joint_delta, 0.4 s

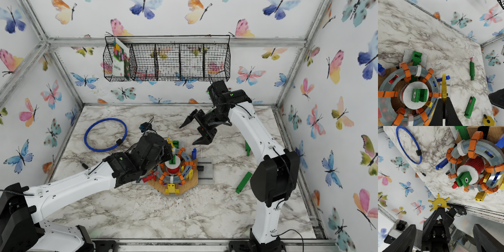R joints 20 110 111 -75 -42 57, 343 -59 261, -2 72 -70, -51 -61 -61, 77. L joints -51 82 62 -17 -19 -58, 310 19 223, 74 -36 -57, 2 -83 55, 5. Camera -122 -60 883, 63 0 -78, 0 -100 0

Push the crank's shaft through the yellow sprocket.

R454465433521579563501 L484552557438519590495
